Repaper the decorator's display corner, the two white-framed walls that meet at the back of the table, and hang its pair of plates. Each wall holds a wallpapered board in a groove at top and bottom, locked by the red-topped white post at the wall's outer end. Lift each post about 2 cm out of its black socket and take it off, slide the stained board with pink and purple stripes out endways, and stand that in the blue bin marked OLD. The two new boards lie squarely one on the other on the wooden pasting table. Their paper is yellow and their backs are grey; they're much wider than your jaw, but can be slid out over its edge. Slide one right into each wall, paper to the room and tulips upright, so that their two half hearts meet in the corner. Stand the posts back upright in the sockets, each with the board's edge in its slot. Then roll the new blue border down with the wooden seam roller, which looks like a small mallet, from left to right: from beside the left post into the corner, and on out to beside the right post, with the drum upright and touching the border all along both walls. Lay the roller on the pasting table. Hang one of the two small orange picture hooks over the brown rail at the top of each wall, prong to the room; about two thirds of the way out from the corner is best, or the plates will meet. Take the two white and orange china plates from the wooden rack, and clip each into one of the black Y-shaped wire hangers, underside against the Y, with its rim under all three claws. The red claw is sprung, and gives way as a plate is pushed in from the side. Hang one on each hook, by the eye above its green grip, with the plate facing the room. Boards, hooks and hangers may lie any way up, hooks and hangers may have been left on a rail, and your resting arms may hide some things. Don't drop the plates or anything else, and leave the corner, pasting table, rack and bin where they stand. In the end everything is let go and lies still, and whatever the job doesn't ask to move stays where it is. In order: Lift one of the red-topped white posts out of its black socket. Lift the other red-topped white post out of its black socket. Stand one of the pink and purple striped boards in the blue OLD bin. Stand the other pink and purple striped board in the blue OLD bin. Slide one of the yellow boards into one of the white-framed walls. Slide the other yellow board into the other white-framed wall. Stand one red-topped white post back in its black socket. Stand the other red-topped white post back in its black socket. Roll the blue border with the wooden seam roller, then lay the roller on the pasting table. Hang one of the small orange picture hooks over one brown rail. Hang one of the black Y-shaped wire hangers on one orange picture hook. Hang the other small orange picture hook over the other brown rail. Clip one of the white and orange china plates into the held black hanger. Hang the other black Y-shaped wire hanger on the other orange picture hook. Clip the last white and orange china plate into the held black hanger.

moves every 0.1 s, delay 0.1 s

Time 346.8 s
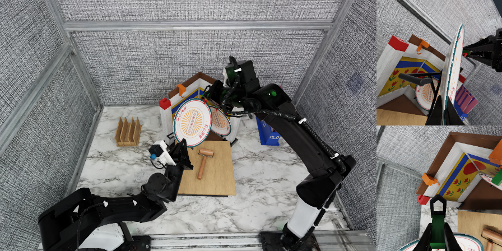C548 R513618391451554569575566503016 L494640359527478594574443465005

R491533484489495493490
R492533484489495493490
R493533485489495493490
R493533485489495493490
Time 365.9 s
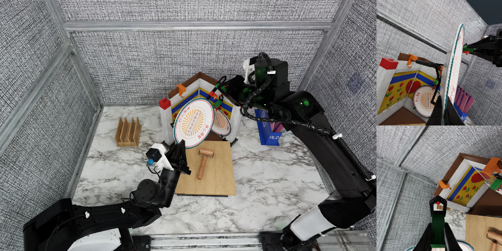C548 R523602383445537575567574512016 L493631351533469589579458456005

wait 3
R499502501
R498503500
R497505499499501500490
R495508498
R494511496497500499490
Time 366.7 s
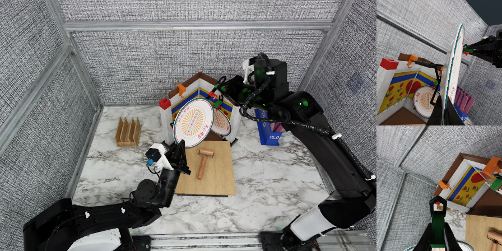C548 R522603383446537575567574512016 L493630351533469589579457456005

R495511495497500499490
R496516492495499497490
R495524490492499495490
R493524488490496495490
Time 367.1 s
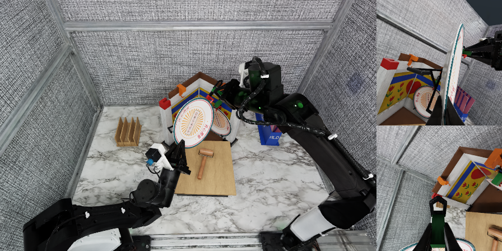C548 R520606381446540574567573510016 L493630351532469589579457456005

R490523487489495495490
R490523486488494494490
R488525484487493494490
R488526483487492494490
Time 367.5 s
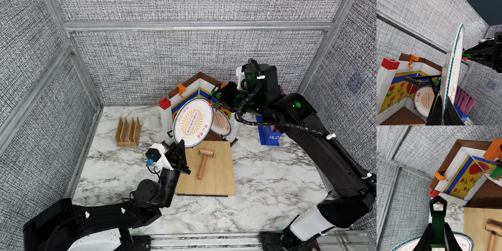C548 R519608380446544572569572508016 L492631351532469590579457457005

R488525483487492494490
R487525482487492494490
R485526480487491494490
R486526480488491495490
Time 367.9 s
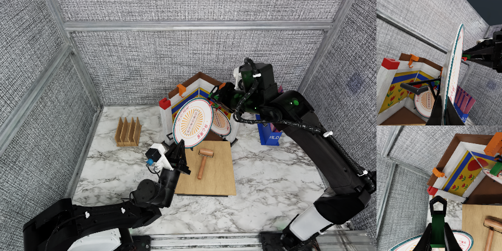C548 R518609379446548570571570506016 L492631351532469590580457457005

R489520481490492496490
R490515482492493498490
R491515483492493498490
R491515483492493498490
R491515483492493498490
R491515483492493498490
R491515483492493498490
R491515483492493497490
R491515484492493497490
R492515484493493497490
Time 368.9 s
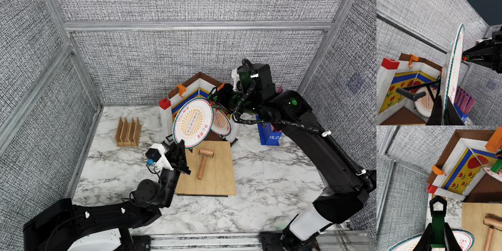C548 R517610379446549569571570506016 L493631351532469590579457457005

R491515484493493498490
R491515485493493498490
R491516485493493498490
R492521483489491496490
R492527480485490494490
R492528479482488493490
R491531477479486492490
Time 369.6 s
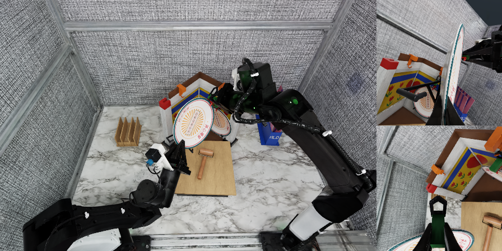C548 R517610378447550568572569505016 L493630351532469589579457456005

R490528479478485494490
R488526479478485496490
R487523480480488501490
R487519482481491505490
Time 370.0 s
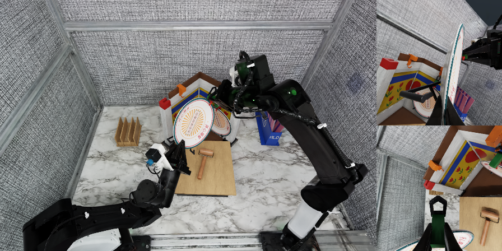C548 R516610379446557562574568501016 L493630351533469589579457456005

R488514481483493509490
R488509481484494512490
R488509481485494513490
R489508480485494513490
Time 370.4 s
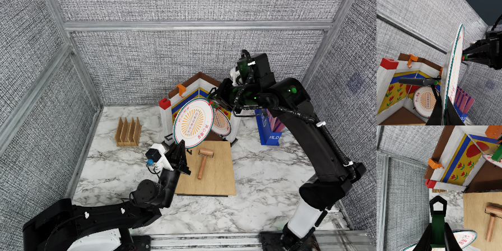C548 R516611380443558559569573495016 L493630351532469589579457456005

R488506480487493513490
R487505480488491513490
R486504480492488512490
R485502480495485512490
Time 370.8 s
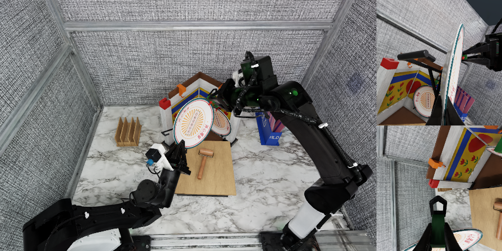C548 R516611380439555557561579489016 L493630351532469589579457457005

R485502479498482511490
R485502479499480510490
R487503480500480509490
R488505480500480508490
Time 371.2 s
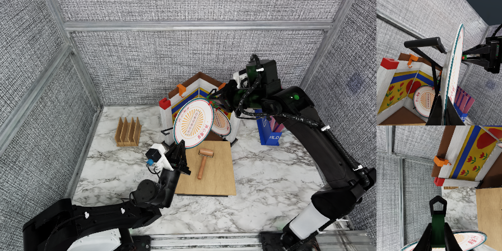C548 R516611380431548555554584494016 L493630351532469589579457457005

R492507482500483504490
R495508484501486501490
R498509490501489496490
R501510496501493493490
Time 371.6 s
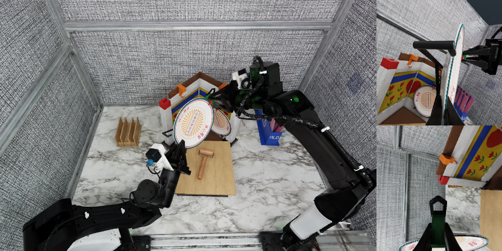C548 R516611380426543552551586501016 L493631351532469589579457457005

R503506500501495493490
R505504504502496493490
R508504508502498493490
R511503511503499494490 L499503500
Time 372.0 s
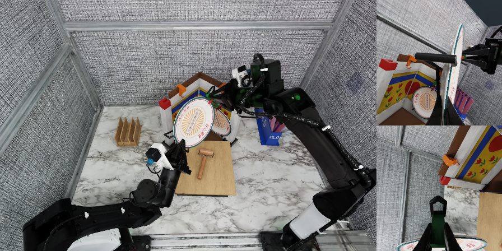C548 R516609380426543552553585506016 L493630351533468589579457456005

R509501509502499496490 L499503501
R506499507502500498490 L499503501
R505500505 L499503500
R505502505 L499503500
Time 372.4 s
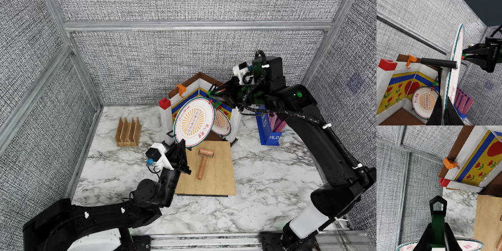C548 R517608381427543553555583509016 L493629351533468589579457456005

R505502505 L499503500
R505502505 L499503500
R505502505 L499503500
R505502505 L499503500
R504502505 L499503500
R502502503 L499503500
R502502503 L499503500
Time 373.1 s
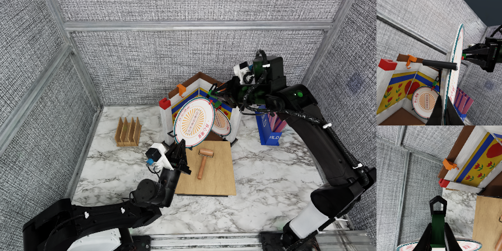C548 R518608382427543553555583510016 L493630351533468589579457456005

R501501502 L499502500
R501501502
hold
hold
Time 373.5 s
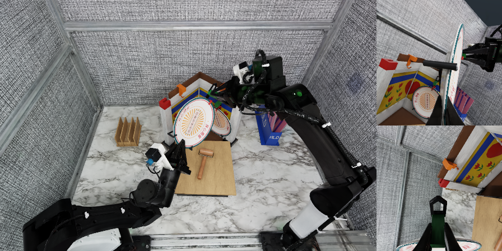C548 R518608382427543552556583510016 L493630351533468589579457456005

hold
L500501501499499501521
L500501500499500501521
L500502501499499501515
R500488501503501503490 L503509503497499504500
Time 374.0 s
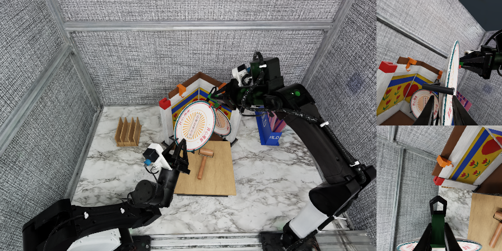C548 R518613382428548550559580508016 L492627350531465588577455455024

R499481501505501505490 L506512504496499506500
R499481500505500506490 L505513504496499506500
R499481500505500505490 L505512504497499506500
R499483500504500505490 L503509504497499504500
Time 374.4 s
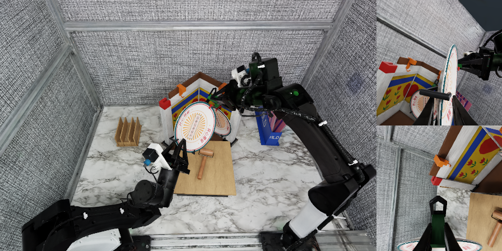C548 R518613382429549550560580507016 L492628350532465588577455455024

R500486498503500504490 L502506503498499503500
R500488497502500503490 L500502501
R501491496 L495503499499497500500
R501494496 L490506497499495500500
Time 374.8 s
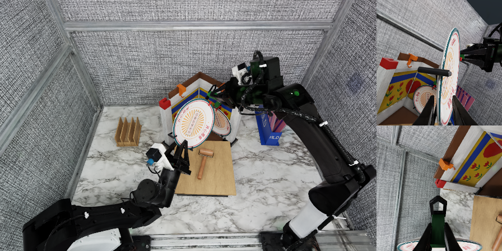C548 R518610383428545552557582509016 L493631351533470589579458457024

R500497497 L488510489498495501500
L487514481498497502500
R495501506505498499490 L490522479497500507500
R491500512510498497490 L493529482495502512500
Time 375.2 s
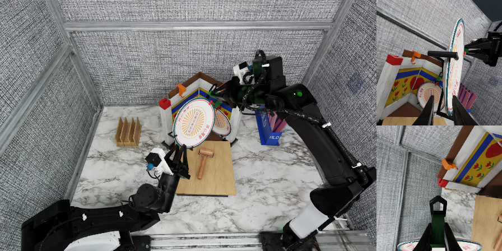C548 R518608382427543553556582510016 L492634348532472591581459459024

R486504520517497493490 L493523491493505512500
R483512527521496489490 L493515498492508511500
R479521532522496486490 L489515504490510513500
R475531534522496483490 L490521508487511517500
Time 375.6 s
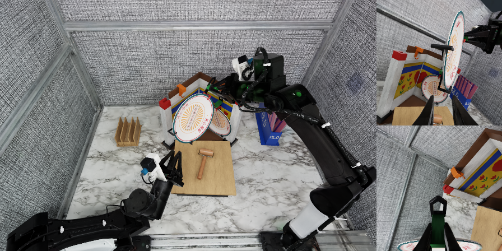C548 R516604385426535557557578526016 L487636344536479591583463459024

R475535535521496482490 L490528510483512522500
R477533533522496482490 L489532510481513524500
R481527531524497484490 L489538509479514527500
R484523530526497485490 L488538506479516527500
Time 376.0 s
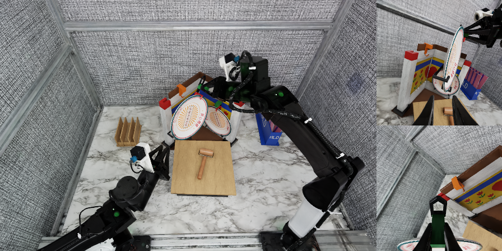C548 R509609391426533559563564544016 L478637350539495592588473461024

R486522531528498486490 L490534504480517525500
R487521534529498486490 L490528502482518522500
R489525535529500485490 L492523503483518520500
R490528535529501485490 L491519504485517519500
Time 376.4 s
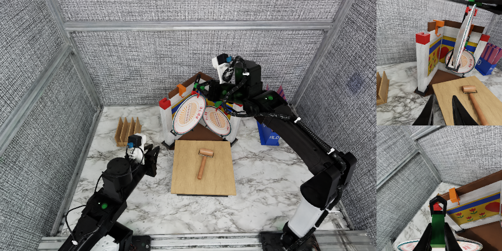C548 R506612396426525562566545561016 L469645355542523588591486461024

R491535533529502485490 L489515506487515518500
R490541531528502484490 L486513507489512516500
R489547527525503484490 L490508506493510512500
R488548524523503484490 L494503504496508508500
